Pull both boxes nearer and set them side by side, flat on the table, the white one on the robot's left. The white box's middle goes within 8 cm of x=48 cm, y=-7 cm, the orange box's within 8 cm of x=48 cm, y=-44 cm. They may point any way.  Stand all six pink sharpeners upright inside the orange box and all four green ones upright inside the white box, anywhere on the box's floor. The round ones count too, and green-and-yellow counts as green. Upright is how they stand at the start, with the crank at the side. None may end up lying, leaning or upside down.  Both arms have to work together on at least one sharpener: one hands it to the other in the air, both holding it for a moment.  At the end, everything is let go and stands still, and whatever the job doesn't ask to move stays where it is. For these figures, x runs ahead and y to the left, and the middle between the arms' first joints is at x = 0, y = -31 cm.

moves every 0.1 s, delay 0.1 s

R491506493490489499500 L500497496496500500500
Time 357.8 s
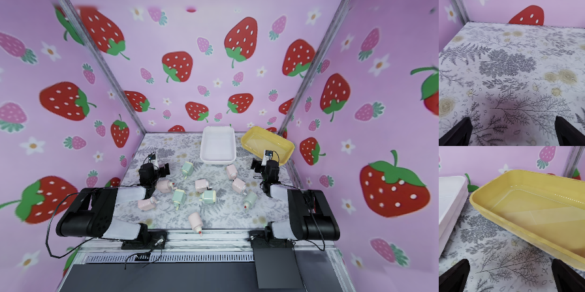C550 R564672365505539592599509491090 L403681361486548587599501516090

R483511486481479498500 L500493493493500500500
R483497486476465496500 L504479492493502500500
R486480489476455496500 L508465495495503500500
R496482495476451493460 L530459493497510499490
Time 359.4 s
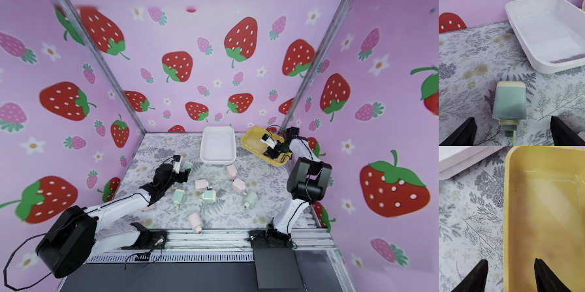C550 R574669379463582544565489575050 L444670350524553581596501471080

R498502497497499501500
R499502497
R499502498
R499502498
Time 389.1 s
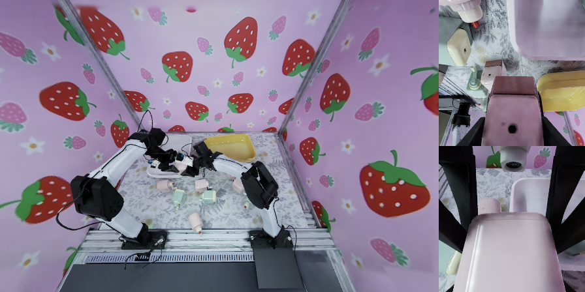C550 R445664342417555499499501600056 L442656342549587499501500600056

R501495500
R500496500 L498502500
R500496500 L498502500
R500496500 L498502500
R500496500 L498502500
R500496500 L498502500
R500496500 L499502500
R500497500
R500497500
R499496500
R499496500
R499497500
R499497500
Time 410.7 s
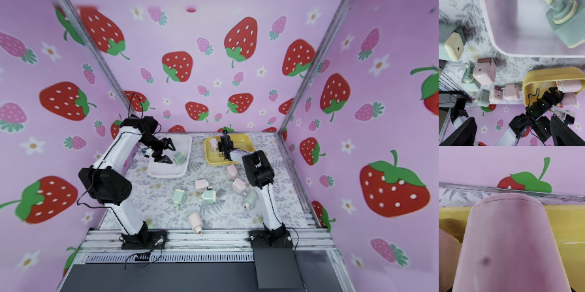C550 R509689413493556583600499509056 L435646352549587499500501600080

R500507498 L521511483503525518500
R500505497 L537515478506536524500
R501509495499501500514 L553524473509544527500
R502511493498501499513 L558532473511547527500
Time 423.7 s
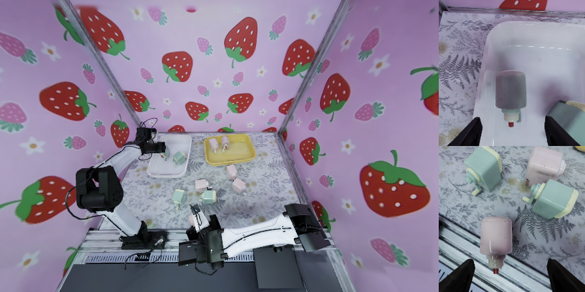C550 R476669276469578555588501548079 L400665383495579562600500507070

R488504493504500501500 L528514416485503501507
R495497500504501501500 L529519414485503501500
R498494502504501501500 L529524411485502502500
R499495501503501500500 L527526410485501502500
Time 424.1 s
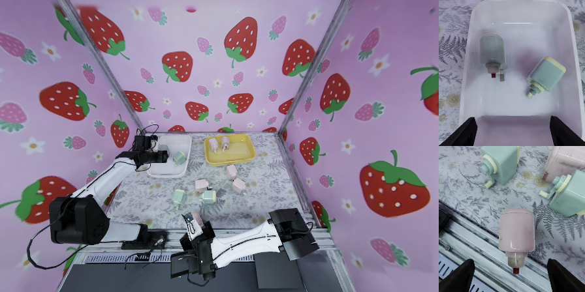C550 R471672272468578554587501550079 L411660360500580559600500500079

R499495501503501500500 L524526410485500503500
R499495501503501500500 L520526411485498504500
R500495501503501500500 L518524416487496504500
R501497502503501499500 L517523419489495505500
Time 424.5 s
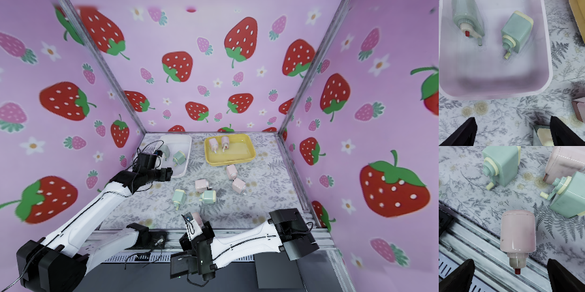C550 R471672272467577555587502550079 L424661334505582557600499492079

R502499502 L520529426490497504500
R503500502 L522535432491499505500
R506501501500500498500 L514538449491502507500
R508502501499499497500 L507535465492504509500
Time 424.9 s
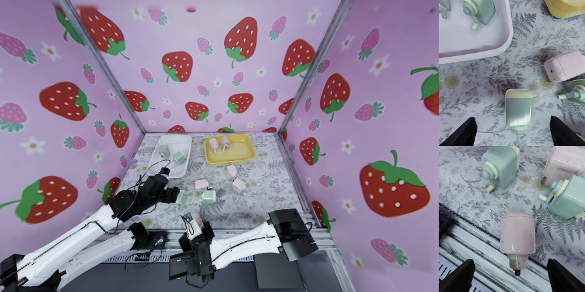C550 R471671273468576557587500549079 L439664311516582555598494481079

R507502501 L494526484494499509500
R506501501 L489519492495497509500
R505501500 L487514497496496509500
R505501500 L487514498496496509500
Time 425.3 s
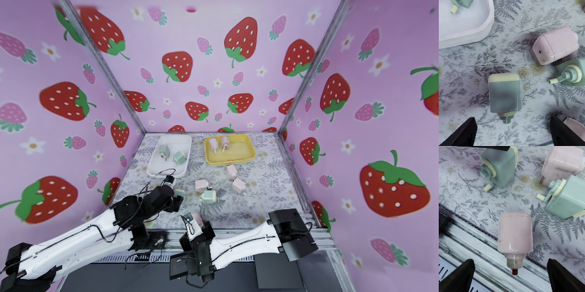C550 R471671273469576557587499549079 L442668306518584552597493477079

R505501500 L487514498496497509500
R504501500 L487514497496497509500
R504501500 L488513497496498509500
R503501500 L490510497497499507500
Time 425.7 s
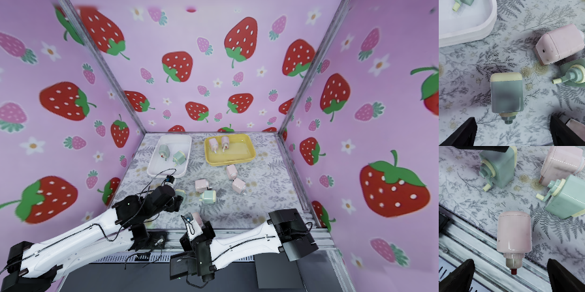C550 R472671273469576557587499549079 L441670306515585551598496479079

R502500500 L493505498498499504500
L496502498
hold
hold
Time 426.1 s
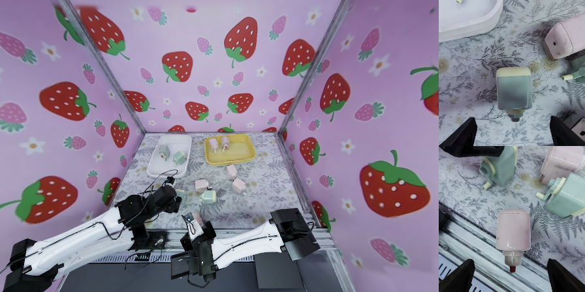C550 R472671272469577556587499550079 L439672305510587549598500479079

hold
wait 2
R491509505499499502500 L511504513503498497500
R483518509497497504500 L522507525506496493500
R477536522498497505500 L525525534506498493500
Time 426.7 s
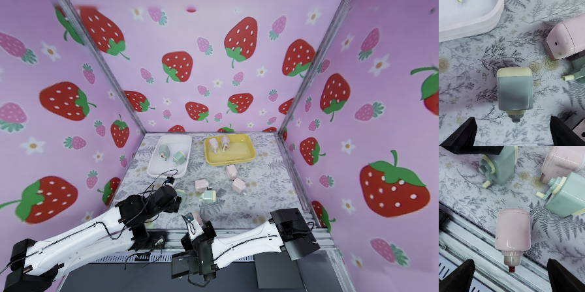C550 R472673273469578555586499550079 L439673306509587549598500481079

R471549530499497505500 L525538538505502493500
R478550527500499501500 L515538529502502496500
R485543520500500499500 L510529519500504497500
R490523509500500500500 L511510512501504496500
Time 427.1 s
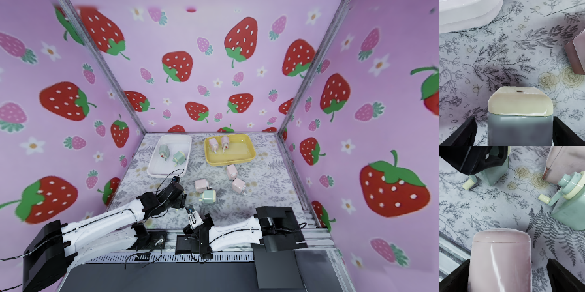C550 R470687283471579555587498549079 L439688313504588547599503486079

R494512503500500500500 L508503506501503497500
R496507500500500500460 L508500502501504498460
R497507500500500500460 L507500501500503498460
R498507500500500499460 L507500501500503498460
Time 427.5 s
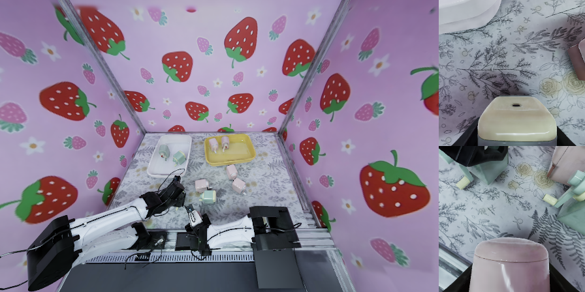C550 R469689284471579555587498549058 L440690314505588547599502486059

R498507500500500499460 L506500500500503499460
R498507500500500499460 L506500500500503499460
R498507500500500499460 L506500500500503499460
R500507500 L504501499499503499490
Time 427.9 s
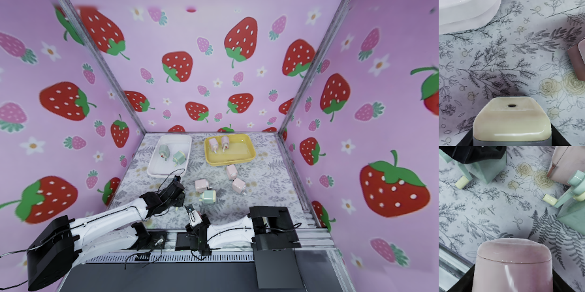C550 R469689284471579555587498549055 L440690315505588547599502486056

R502508500500500497490 L501502497498503500490
R506496500500500495490 L497492493496503502490
R509483500500500493490 L494483488494503504490
R513458500500499491490 L492453490493504504490
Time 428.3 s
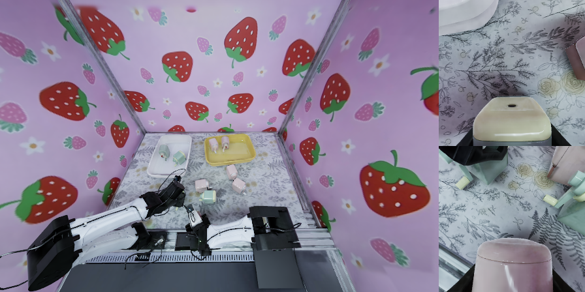C550 R469689284472579555587497549055 L440689314505589546599503484056

R515434501500498491490 L492425497494504504490
R510407515500497499490 L498402528500502499490
R507390529500497505490 L498398550503500497490
R513410551501499508490 L492429566504497497490
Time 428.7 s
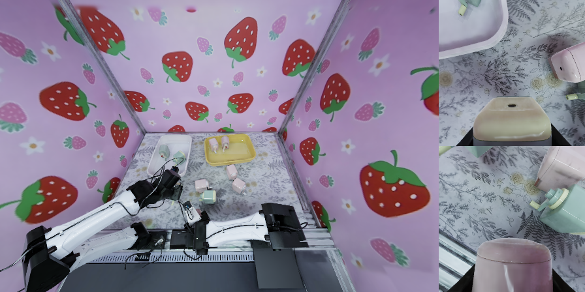C550 R471673286476582552586492551055 L440666319506589544599502483056

R517438563502499508490 L490458573506497497490
R527470569503500505490 L486484568503496498490
R527484569503499503490 L486490567503496498490
R526490569503499504490 L487485570505495497490
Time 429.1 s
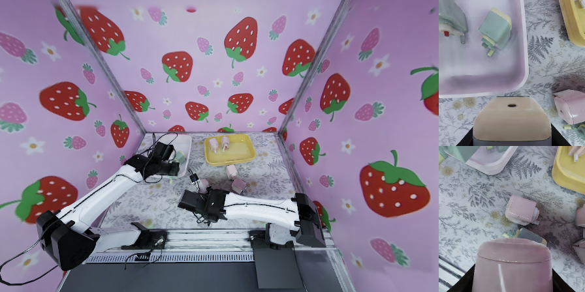C550 R479657308475580554589497546055 L434656341502590544600502493056

R522487570503499505490 L487482572507495497490
R519481573504499508490 L485483570506495498490
R517476576506500509490 L484486567504494499490
R517476577506500508490 L483488565503494499490
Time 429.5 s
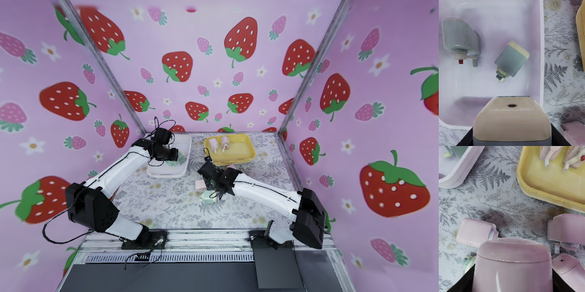C550 R492659331481582553592496539055 L428657362498590544600501501056

R516476579507500507490 L482489563501494499490
R517475580507501507490 L481490562501493499490
R519475580507501507490 L481491562502492499490
R521477578506502506490 L481499561503492500490
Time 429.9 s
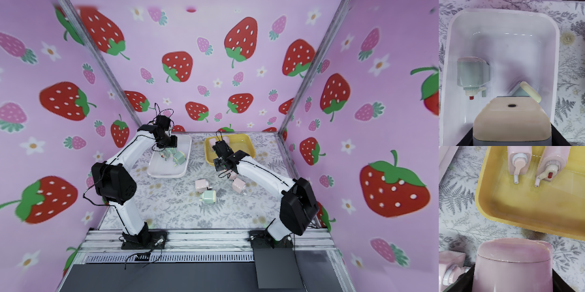C550 R504660355485583553595497532055 L422657384495590544600501509056

R524479576506502505490 L481507561504492500490
R525480575505503504490 L485510546504493500490
R527481573504503504490 L488509531504494500490
R527481574504503503490 L493499513503496500490
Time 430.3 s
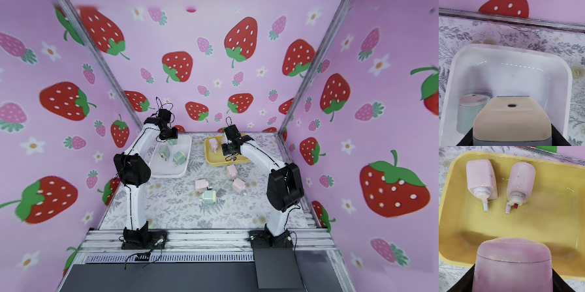C550 R515660380488583554597498524055 L417662403492589545599501515056

R528482574504503503490 L496488509504497500490
R526489574506504503490 L497482508506497500490
R525496572507504503490 L497484507505497500490
R517498554507504503490 L500486504504498500490
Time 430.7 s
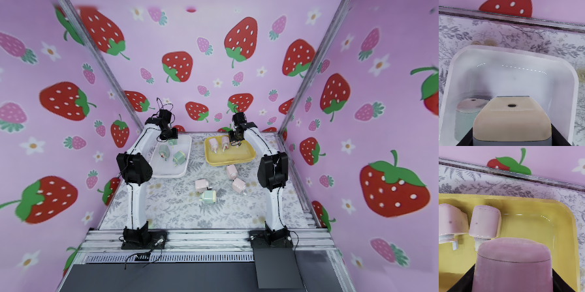C550 R526661405492582557599498516055 L416663405492589545599501516056

R508496538508503502490 L502484502505499500490
R501488518507501502490 L502485502504499500490
R494477511508499502490 L502486502504499500490
R493472510508499503490 L500486502504499500490
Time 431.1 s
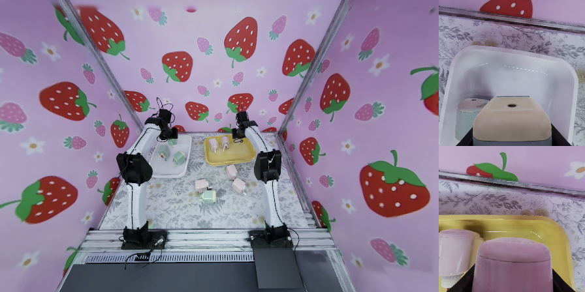C550 R532668415495582556599498512055 L416663405491589545599501516056

R493472510509499503490 L500485502504499500490
R493474510508499503490 L500486502504499500490
R493477509507499503490 L500485502504499500490
R494477509507499503490 L500486502504499500490
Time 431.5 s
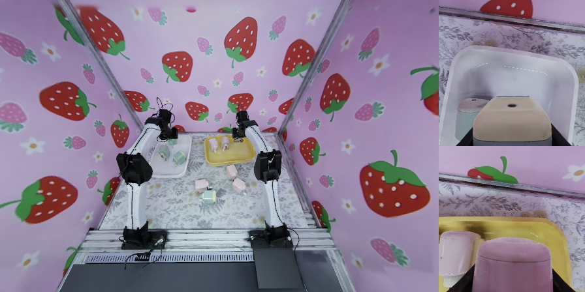C550 R532666416495581558599498512055 L416663405491589545599502516056

R495483507506499502490 L500486502504499500490
R496492503503499501490 L501486502504499500490
R497496501 L501487502504499499490
R497497500 L502487502504500499490
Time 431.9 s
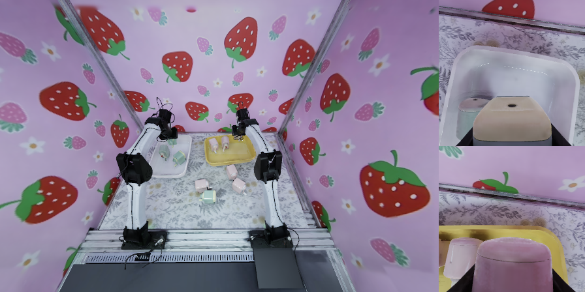C550 R531662418493579562599499512055 L416663405490588546598502518056

R498497500 L502489502503500499490
R498497500 L502494502
R500498500 L501500502
L501504500
